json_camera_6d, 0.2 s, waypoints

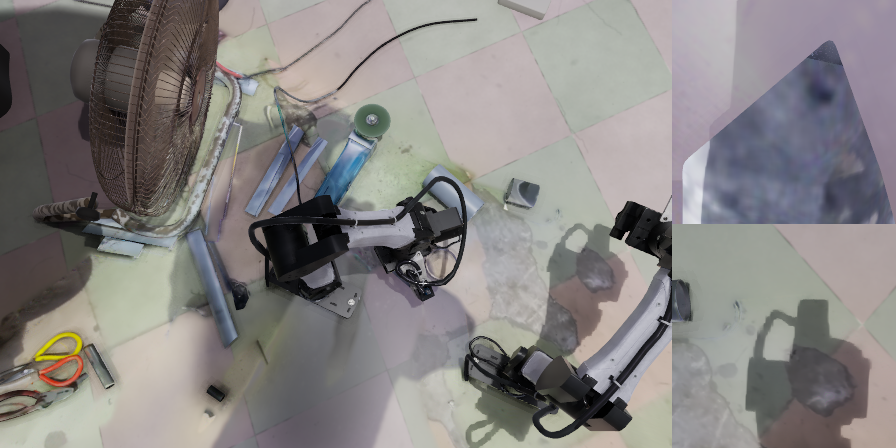R 525 7 974, 20 -19 96, 91 39 -12, 92. L 137 72 1266, -1 29 96, -90 41 -13, 54. Camera 1258, 0 -29 -96
{"right": {"position": [0.525, 0.007, 0.974], "rotation": [0.354, -0.901, -0.251, 0.913, 0.391, -0.116], "gripper": 0.092}, "left": {"position": [0.137, 0.072, 1.266], "rotation": [0.431, 0.865, -0.257, -0.902, 0.411, -0.130], "gripper": 0.054}}

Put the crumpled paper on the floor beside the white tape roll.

{"right": {"position": [0.525, 0.007, 0.974], "rotation": [0.353, -0.901, -0.251, 0.913, 0.390, -0.115], "gripper": 0.092}, "left": {"position": [0.131, 0.076, 1.271], "rotation": [0.447, 0.858, -0.252, -0.894, 0.424, -0.144], "gripper": 0.049}}
